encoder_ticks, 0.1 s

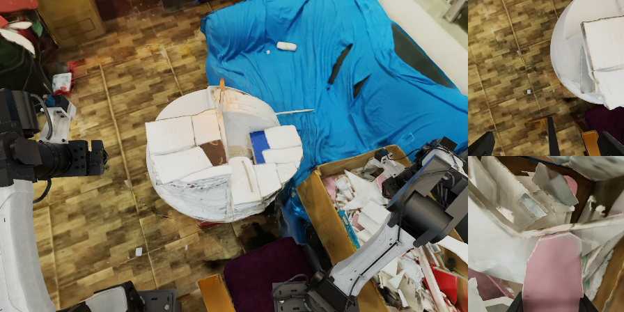R joints -47 127 85 -47 -3 -72, 284 -524 161, 5 2 -100, 42 -91 1, 44. L joints 13 78 97 -83 7 11, 283 274 488, 45 -1 -89, -1 -100 1, 91. Camera -10 -32 1044, 45 -1 -89, -5 -100 -1
1512,3495,3020,1512,2019,1225,44,2193,2939,3150,1109,2124,2179,91

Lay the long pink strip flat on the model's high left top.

1514,3510,3083,1455,1975,1157,0,2144,2874,3065,1182,2131,2138,85
